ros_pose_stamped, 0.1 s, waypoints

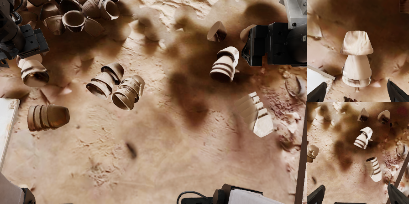R 273 -274 302, 46 1 -89, 1 -100 -1, 92. L 394 268 102, 18 8 -98, 42 -91 0, 89. Camera 7 -12 681, 40 -8 -91, -5 -100 7
right_pose: {position: {x: 0.2732, y: -0.2736, z: 0.3015}, orientation: {x: -0.972, y: -0.003, z: -0.234, w: 0.007}}
right_gripper: {position: 0.0918}
left_pose: {position: {x: 0.3939, y: 0.2680, z: 0.1016}, orientation: {x: -0.972, y: -0.213, z: -0.097, w: 0.022}}
left_gripper: {position: 0.0886}

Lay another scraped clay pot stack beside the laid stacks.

right_pose: {position: {x: 0.2733, y: -0.2735, z: 0.3017}, orientation: {x: -0.972, y: -0.003, z: -0.235, w: 0.007}}
left_pose: {position: {x: 0.3923, y: 0.2677, z: 0.0731}, orientation: {x: -0.972, y: -0.215, z: -0.089, w: 0.021}}
left_gripper: {position: 0.0897}
